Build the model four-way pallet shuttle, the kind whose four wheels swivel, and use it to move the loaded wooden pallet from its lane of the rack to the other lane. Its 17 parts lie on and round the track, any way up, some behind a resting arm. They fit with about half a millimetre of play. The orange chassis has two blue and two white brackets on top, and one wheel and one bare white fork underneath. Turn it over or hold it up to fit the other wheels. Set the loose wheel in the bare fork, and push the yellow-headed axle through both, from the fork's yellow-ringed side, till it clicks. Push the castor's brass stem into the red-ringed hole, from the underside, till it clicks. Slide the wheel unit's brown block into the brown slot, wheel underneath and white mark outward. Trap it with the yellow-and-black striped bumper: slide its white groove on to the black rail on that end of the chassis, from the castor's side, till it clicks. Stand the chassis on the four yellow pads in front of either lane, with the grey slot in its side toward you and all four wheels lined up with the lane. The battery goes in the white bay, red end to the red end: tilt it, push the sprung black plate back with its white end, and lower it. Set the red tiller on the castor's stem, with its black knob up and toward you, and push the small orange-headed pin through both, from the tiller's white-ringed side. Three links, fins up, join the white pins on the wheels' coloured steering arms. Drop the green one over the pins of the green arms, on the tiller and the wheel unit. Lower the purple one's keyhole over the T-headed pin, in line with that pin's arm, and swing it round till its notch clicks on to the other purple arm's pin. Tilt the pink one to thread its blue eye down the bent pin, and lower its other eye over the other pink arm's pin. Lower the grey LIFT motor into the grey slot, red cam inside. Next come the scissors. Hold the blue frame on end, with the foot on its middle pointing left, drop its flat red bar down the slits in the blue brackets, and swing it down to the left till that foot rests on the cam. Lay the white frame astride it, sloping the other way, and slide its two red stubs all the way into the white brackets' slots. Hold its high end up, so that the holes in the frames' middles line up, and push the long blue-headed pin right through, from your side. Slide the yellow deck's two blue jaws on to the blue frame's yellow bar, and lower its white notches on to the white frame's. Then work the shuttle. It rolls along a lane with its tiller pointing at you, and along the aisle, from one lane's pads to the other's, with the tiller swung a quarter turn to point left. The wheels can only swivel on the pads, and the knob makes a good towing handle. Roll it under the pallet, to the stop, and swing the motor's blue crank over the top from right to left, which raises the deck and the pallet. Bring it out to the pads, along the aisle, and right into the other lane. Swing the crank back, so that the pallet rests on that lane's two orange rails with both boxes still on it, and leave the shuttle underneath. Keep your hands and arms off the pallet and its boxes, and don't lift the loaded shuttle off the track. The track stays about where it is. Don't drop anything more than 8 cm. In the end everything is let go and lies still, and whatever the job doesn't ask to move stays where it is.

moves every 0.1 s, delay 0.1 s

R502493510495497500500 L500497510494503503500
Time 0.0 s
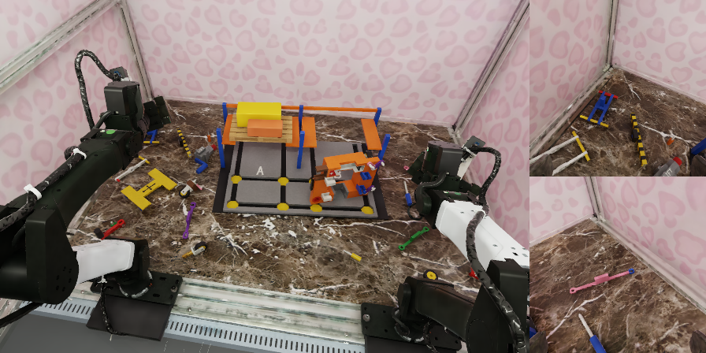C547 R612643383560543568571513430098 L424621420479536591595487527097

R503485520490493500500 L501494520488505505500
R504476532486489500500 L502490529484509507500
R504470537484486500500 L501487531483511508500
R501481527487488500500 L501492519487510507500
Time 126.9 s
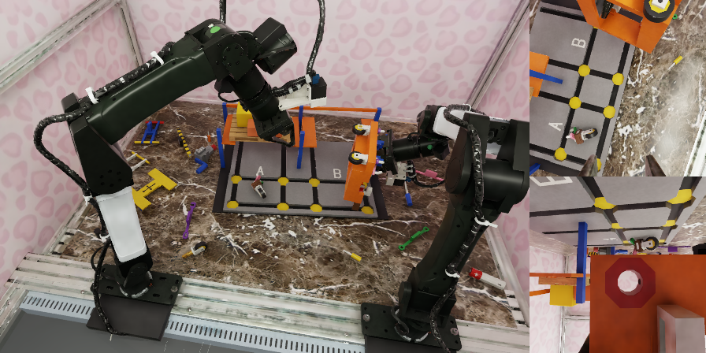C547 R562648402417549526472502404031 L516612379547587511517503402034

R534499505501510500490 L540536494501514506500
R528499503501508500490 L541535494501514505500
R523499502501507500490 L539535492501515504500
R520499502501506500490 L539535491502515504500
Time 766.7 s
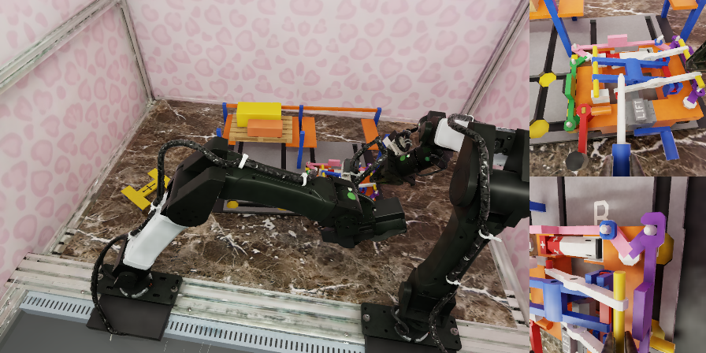C547 R575665397448581526584554498007 L546651372514558580599499483012

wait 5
R494499500
R489499499
R490499499
R490499499
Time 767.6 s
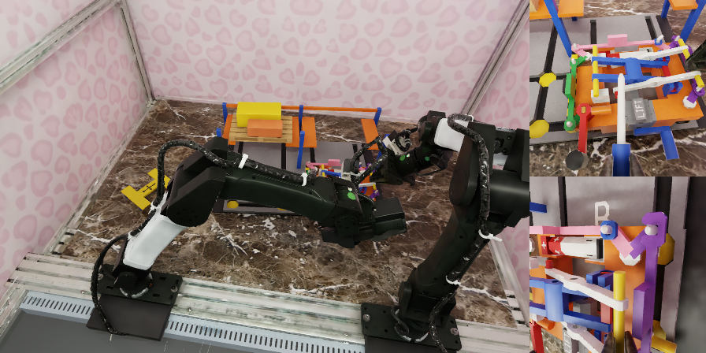C547 R574664397448581526584555497007 L546651372514558580599499483012

R491499499
R491499499
R490499499
R491499499
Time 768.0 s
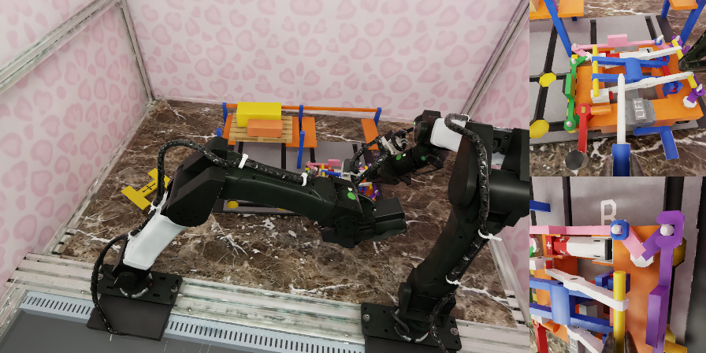C547 R572665397447581526583555497007 L546651372514558580599499483012

R491498499
R491499499
R489499499
R488499499
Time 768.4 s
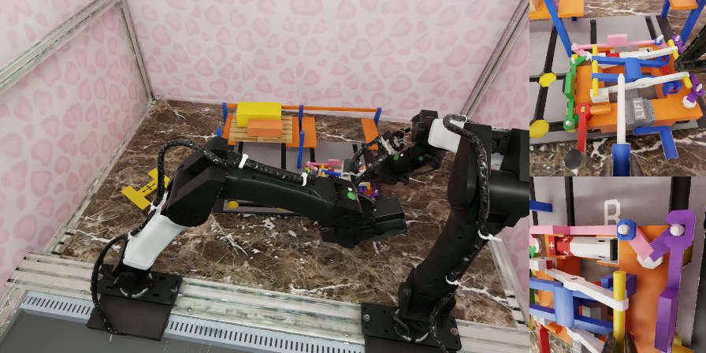C547 R570665398447581526583556497007 L546651372514558580599499483012

R490498499
R494498498
R497498498502501498500
R497498498502500498500
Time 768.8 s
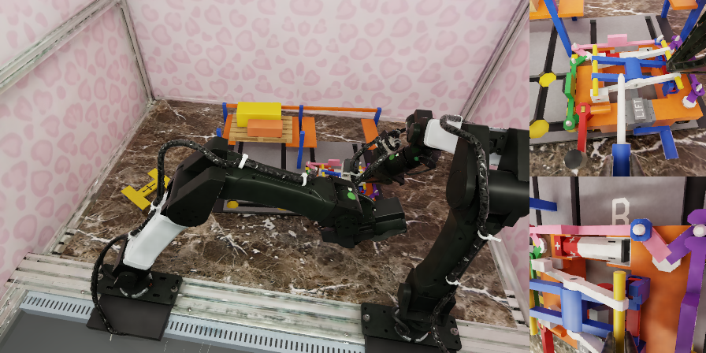C547 R568665398447581526583556497007 L546651372514558580599499483012

R497498498502500498500
R497498498502500498500
R497498499
R497499499
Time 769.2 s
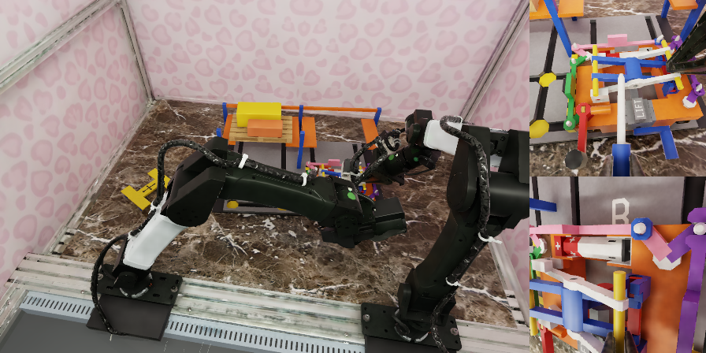C547 R568664397448581527584555497007 L546651372514558580599499483012

R498500499
R498500499
R498500499
hold
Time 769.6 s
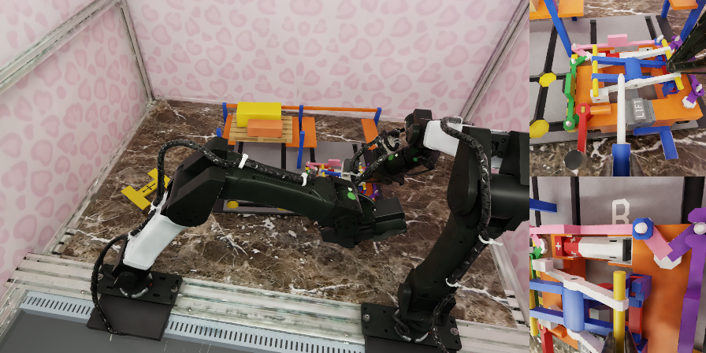C547 R568664397449581527584554497007 L546651372514558580599499483012

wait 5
L506509499497499501490
L513518497493497502490
L518526496490495502490
L518538494489495504490
L509545493489495507490
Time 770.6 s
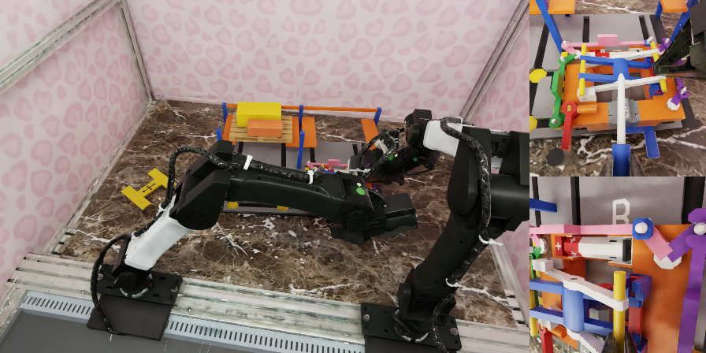C547 R568664397449581527584554497007 L551651371515561578599495485012

L503539495491496508490
L501532499493496506490
L501527501494496505490
L501527502494496505490
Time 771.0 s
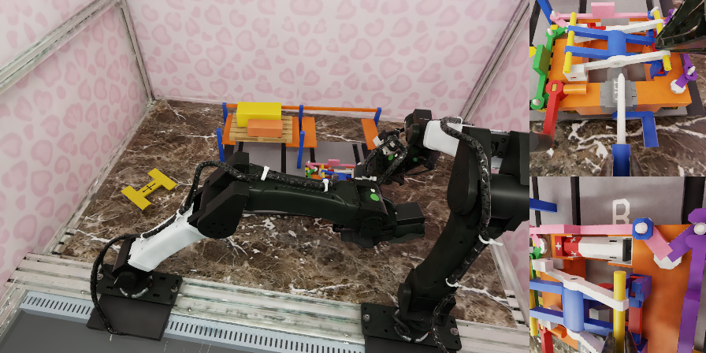C547 R568664397449581527584554497007 L553658370510567574599497489012

L502528502495496505490
L500526504496497505490
L499523506497498505490
L499519508498499504490
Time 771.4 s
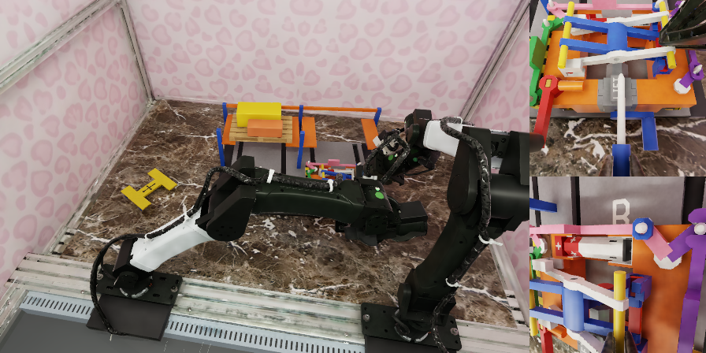C547 R568664397449581527584554497007 L554660371507569572600498492012

L500518507498500504490
L501518504498500503490
L502517502498501503490
L502517500499501503490
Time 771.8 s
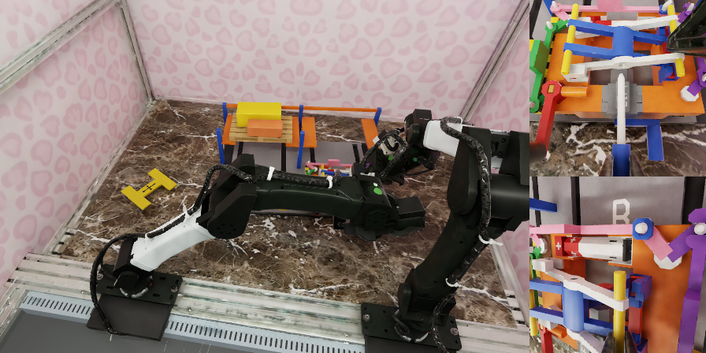C547 R568664397449581527584554497007 L554661373506570571600498494012

L501517500499501504490
L501517500499501504490
L500517500499501504490
L500514500499501503490
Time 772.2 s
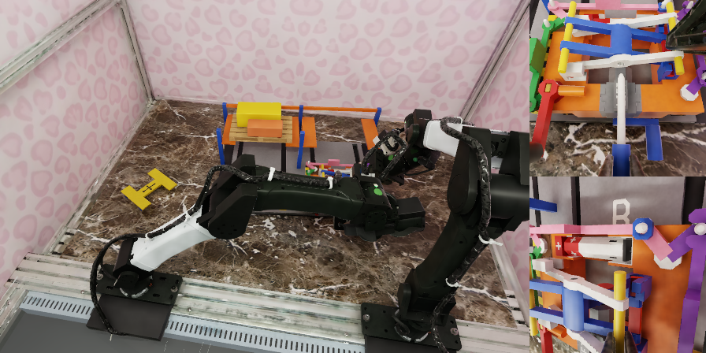C547 R568664397449581527584554497007 L554662373506570571600498493012

L500508500
L500502500
hold
hold
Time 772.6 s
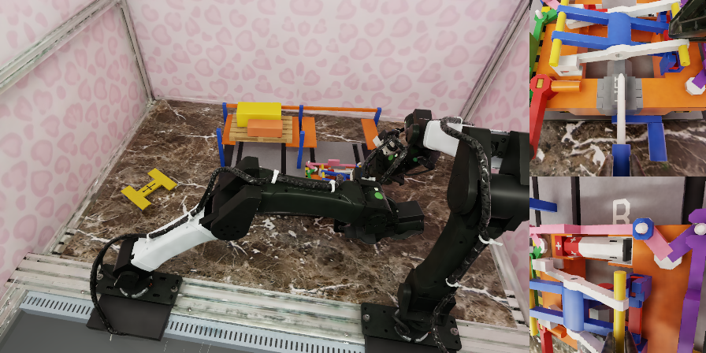C547 R568664397449581527584554497007 L554665373505571570600500493012

hold
L499501502
L499502503501499501490
L500501505
L500500506
L501497507
L501497508
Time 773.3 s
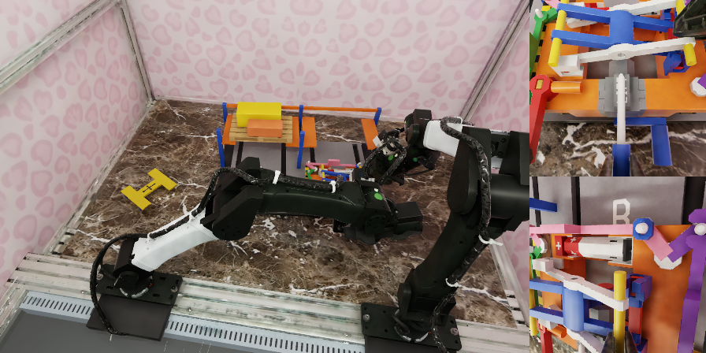C547 R568664397449581527584554497007 L554666374504571571600501493012

L501497509
L502497508
L503497505
L503497502
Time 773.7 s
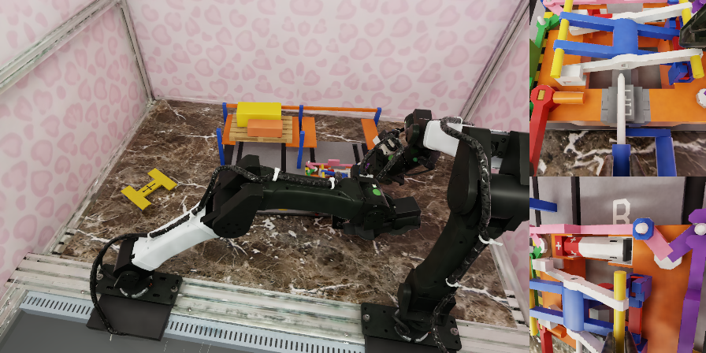C547 R567664397449581527584554497007 L553666376503571571600502494012

L503497500
L503497500
L503497500
L503497500
L503497500
L503497500
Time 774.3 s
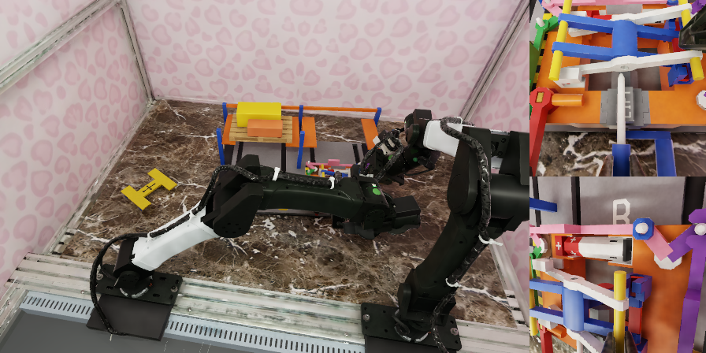C547 R567664397449581527584554497007 L554666377503570571600502494012

L502497500
L501497500
L501498500
L501498500
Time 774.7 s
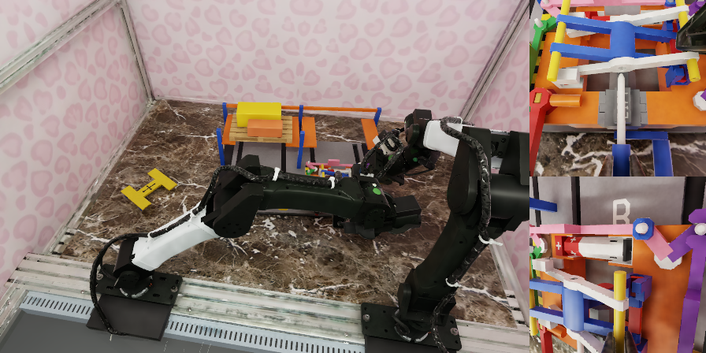C547 R567664397449581527584554497007 L554666377504570571600501494012

L500498500
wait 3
L499499500
L498498501
L499498501
L499498502
L499498502
L499498503
L499498504
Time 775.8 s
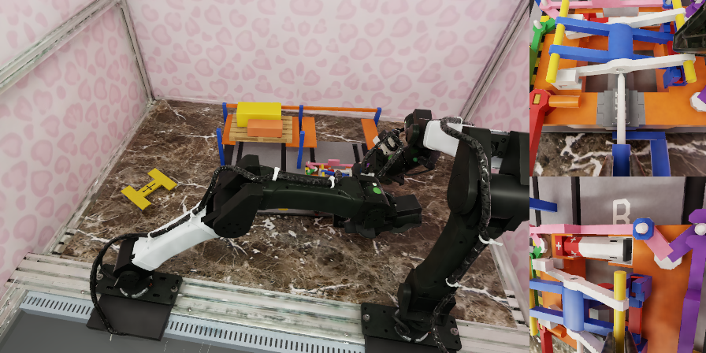C547 R567664397449581527584554497007 L554665377504570571600501493012

L499498504
L499498504
L499498504
L500498504
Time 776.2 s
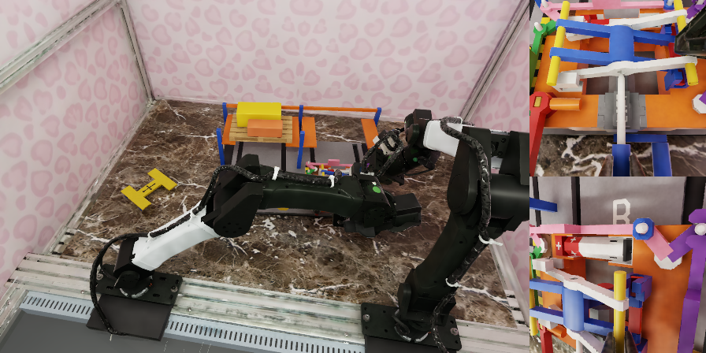C547 R567664397449581527584554497007 L554665377504570571600502493012

L500498504
L500498504
L500498504
L500498504
L500498504
L500498504
L500498504
L500498503
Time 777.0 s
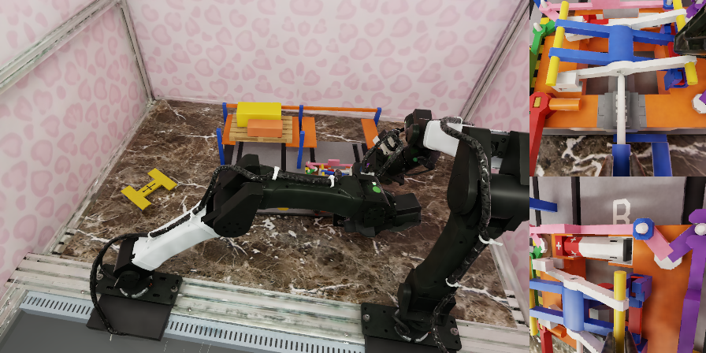C547 R567664397449581527584554497007 L554665377504571571600502493012

L500498503
L499498503
L499498503
L499498503
L499498503
L499498503
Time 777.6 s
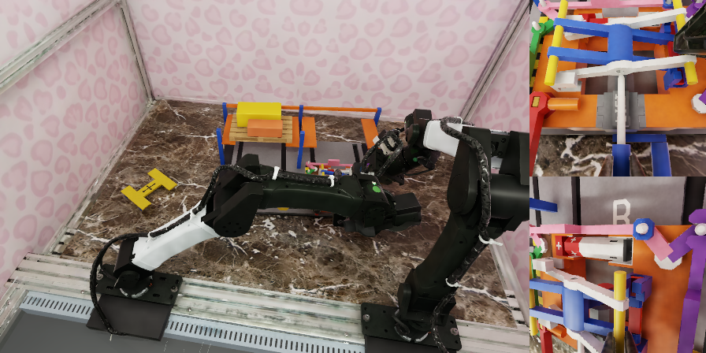C547 R567664397449581528584554497007 L554665377504571571600501493012

L499497503
L499497503
L499497502
L499496500
L499495497
L499494497
L498493497
L498492497
L497491498
L497490497
L496490497
L497490497
L497490497
L497492497
L498494497
L499495497
L500496497
L500496497
L500496498
L500496497
L500496497
L500496497
L500496498
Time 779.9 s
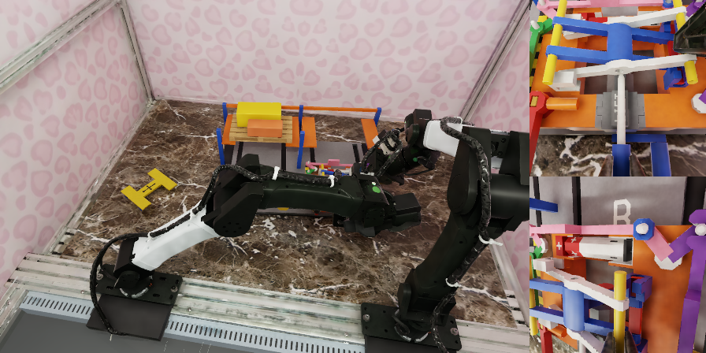C547 R567664397449581528584554498007 L554666377504571570600501493012

L500496498
L500498498
L501499498
L501500495
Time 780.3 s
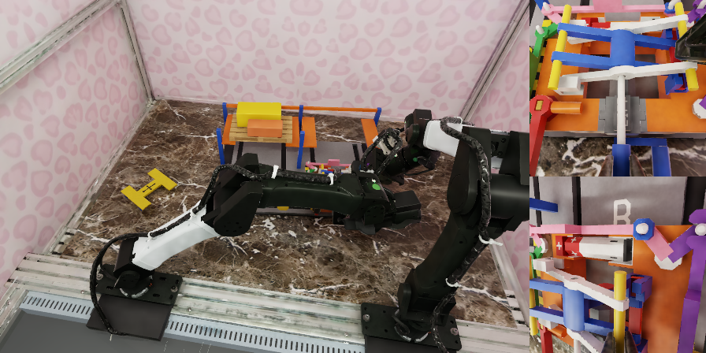C547 R567664397449581528584554498007 L554664378504571571600501494012

L501500495
L500501495
L500501497
L500501498
L500501498
L500501498
L500501498
hold
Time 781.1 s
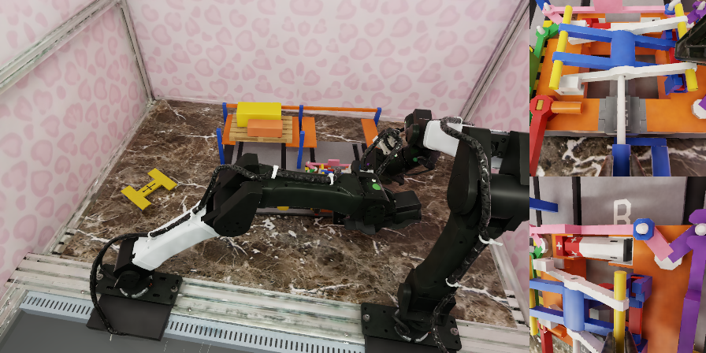C547 R567664397449581528584554498007 L554664378504570571600501494012

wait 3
L500502501
L500503503
L500503504
L500503505
L500503505
L500503504
L500503503
L500504503
L500504503
L500502502
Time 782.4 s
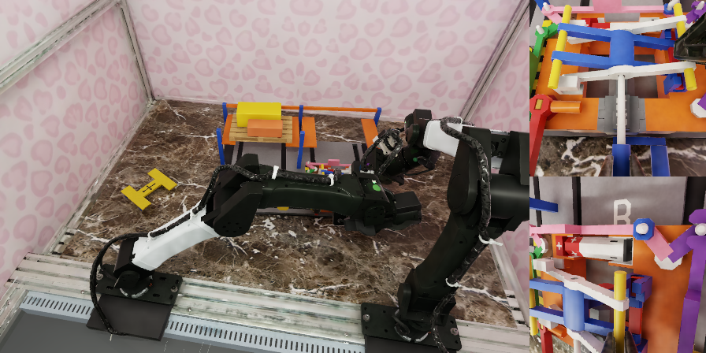C547 R567664397449581528584554498007 L554664378504570571600501494012

L500501502
hold
hold
hold
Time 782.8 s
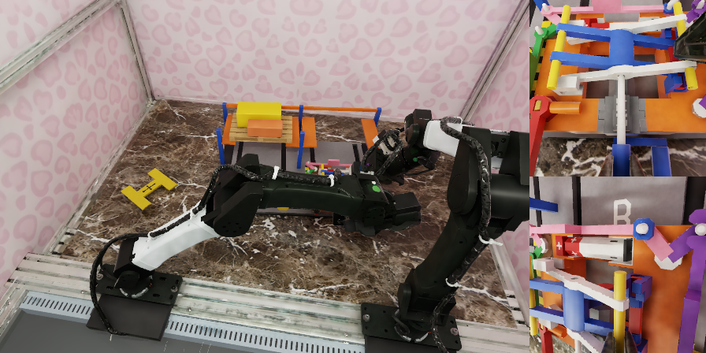C547 R567664397449581528584554498007 L554665378504570572600501493012

hold
L500500502498500499508
L500500504
L500500504
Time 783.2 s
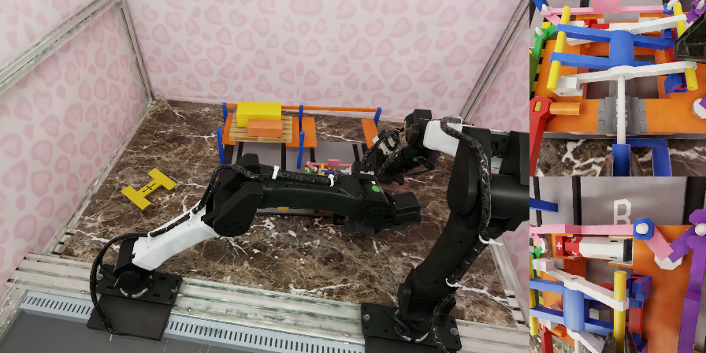C547 R567664397449581528584554498007 L554665378504570572600501493012

L500501504
L499501500
L499501498
L499501497
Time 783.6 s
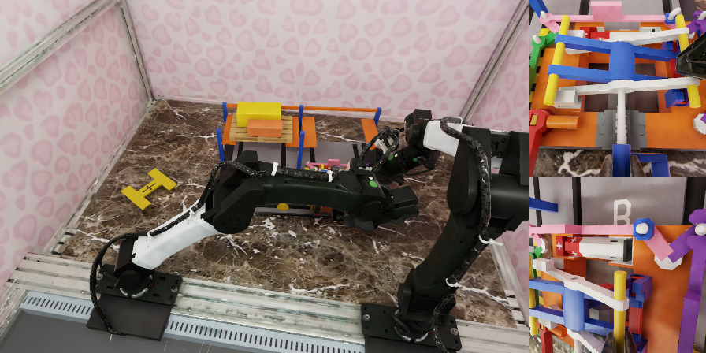C547 R567664397449581528584554498007 L554665381504569572600500494013

L499501496
L499501495
L499501494
L499501494
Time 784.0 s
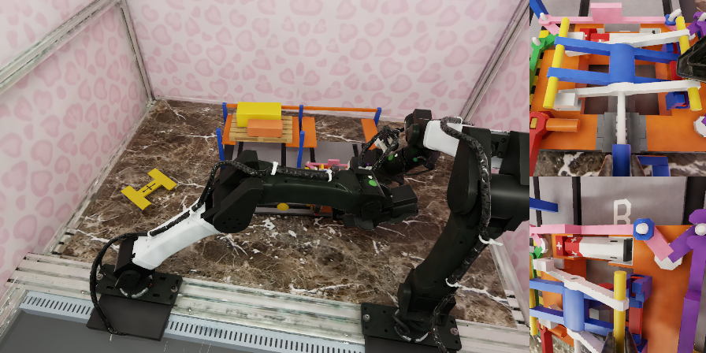C547 R567664397448581528584554498007 L554665382504569572600500494013

L499501494
L499500494
L499500495
L499501495
L499500496
L500500497
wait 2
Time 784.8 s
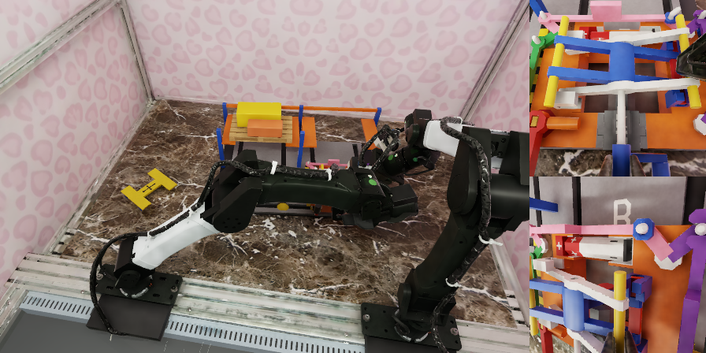C547 R567664397448581527584554498007 L554664381505570571600500494013

hold
hold
hold
hold
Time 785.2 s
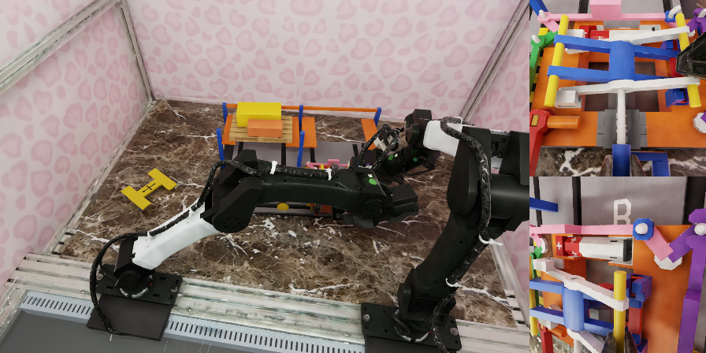C547 R567664397448581527584554498007 L554664381505571570600500494013

hold
L500501502
L500500503
L500500505
L500500507
L501500507
L502500508
L502500509
L501501511
L501501511
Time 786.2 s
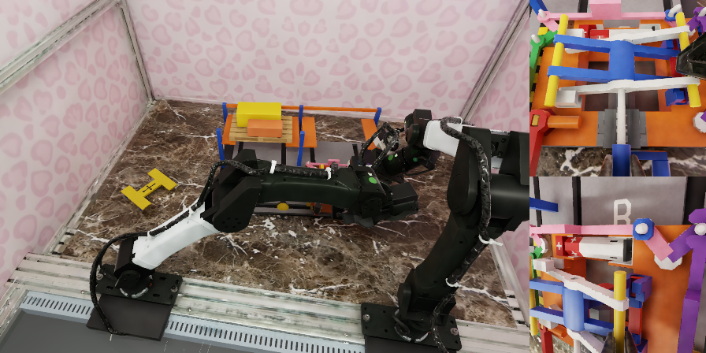C547 R567664397448581527584554498007 L554664381505572570600500493013

L501501510
L501501509
L501501509
L501501509
L501501509
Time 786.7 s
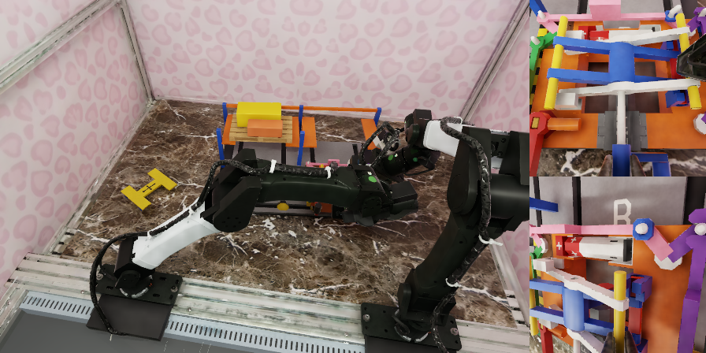C547 R567664397448581527584554498007 L554664382505572569600501493013

L501501508
L501501507
L501501506
L501501505
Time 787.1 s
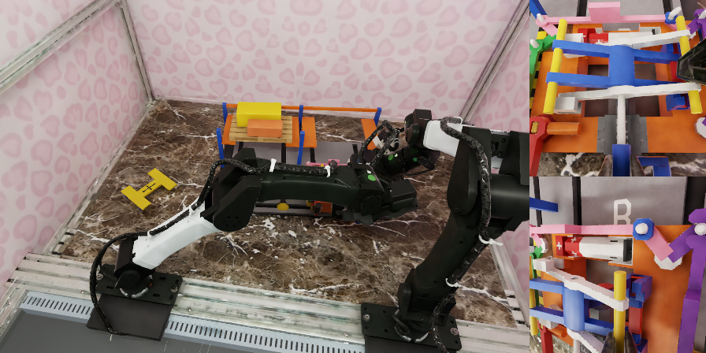C547 R567664397448581527584554498007 L554664383505572569600501493013

L501501504
L501501504
L501501503
L501501503
L501501502
L500501502
hold
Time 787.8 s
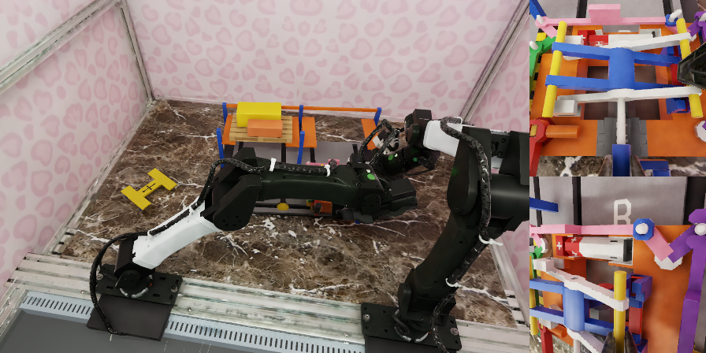C547 R567664397448581528584554498007 L554664383505572569600500493013

hold
hold
hold
L499500496
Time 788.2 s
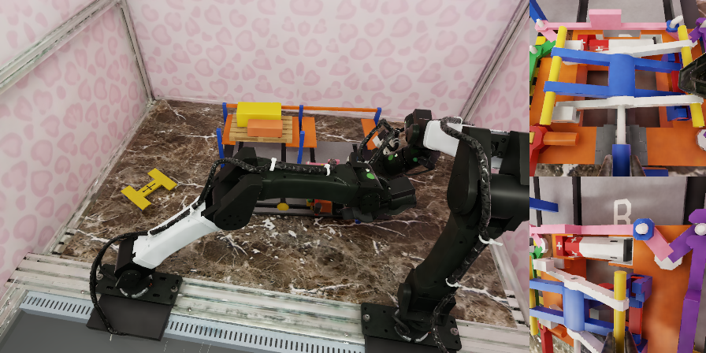C547 R567664397448581528584554498007 L554664385505571570600499494013

L499500495
L499500495
L499500498
L499500501
L498500504
L499500504
L500500505
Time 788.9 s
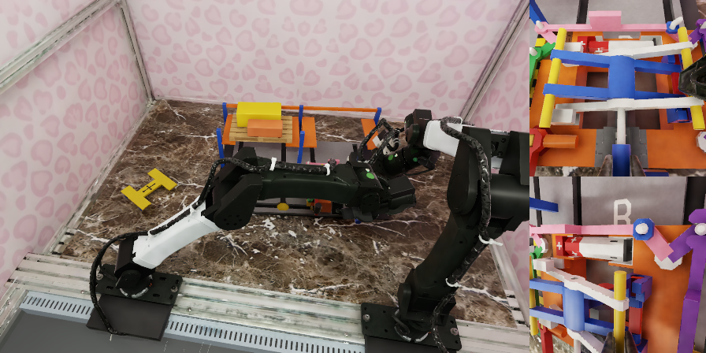C547 R567664397448581528584554498007 L554664385505571570600500494013

L500500506
L500500507
L500499508
L500499506
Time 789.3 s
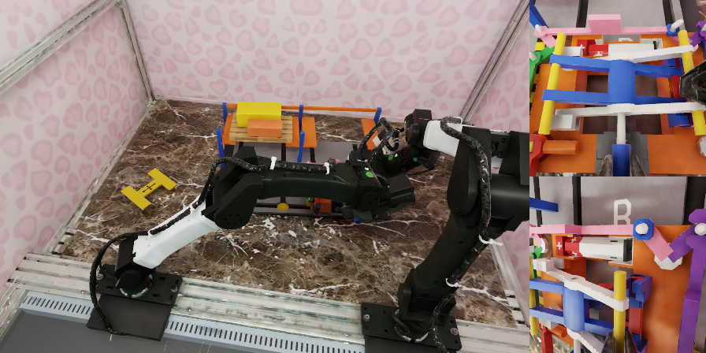C547 R567664397448581528584554498007 L554664386504571571600501493013

L500499504
L500499503
L500499503
L500499503
L500499502
hold
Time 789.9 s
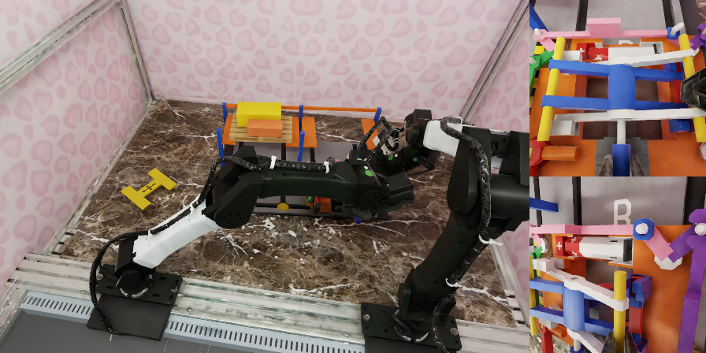C547 R567664397448581528584554498007 L554664387504570571600501493013

hold
hold
hold
hold
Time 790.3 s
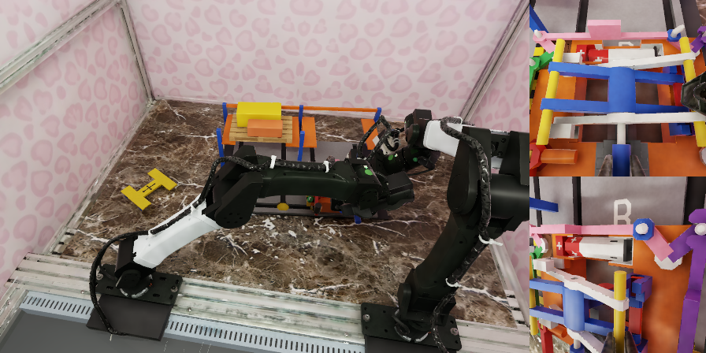C547 R567664397448581528584554498007 L555664388504571571600501493013

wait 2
L500500501
L501500503
L501500505
L501500507
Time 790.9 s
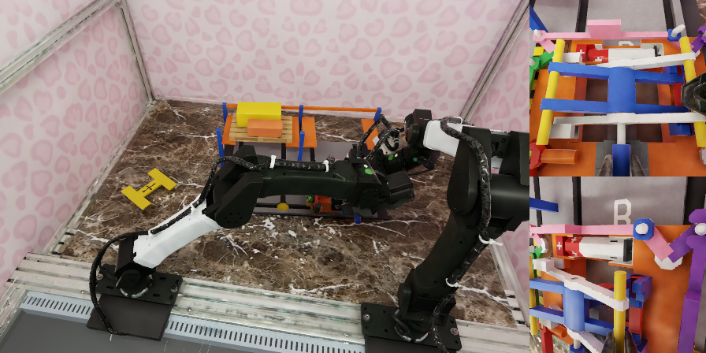C547 R567664397448581528584554498007 L555664388504571570600501493013

L501500508
L501500510
L501500512
L501500513
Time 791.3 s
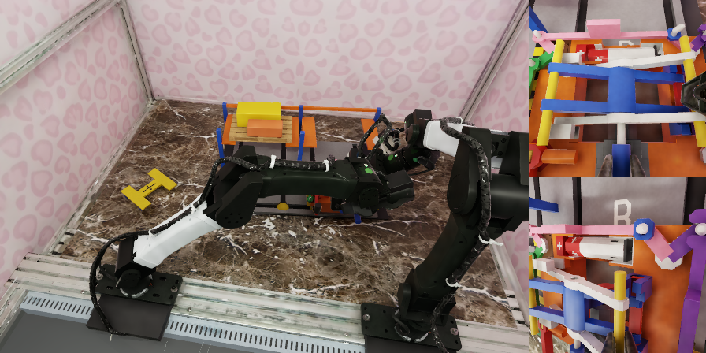C547 R567664397448581528584554497007 L555664388504571570600501493013

L501500513
L501500513
L501500513
L501500513
L501500513
L501500513
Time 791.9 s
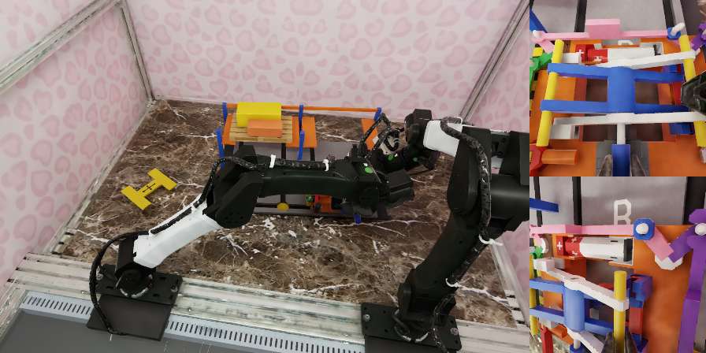C547 R567664397448581528584554497007 L555664388504572570600502492013

L501500512
L501500512
L501500512
L501500511
L501500511
L501500510
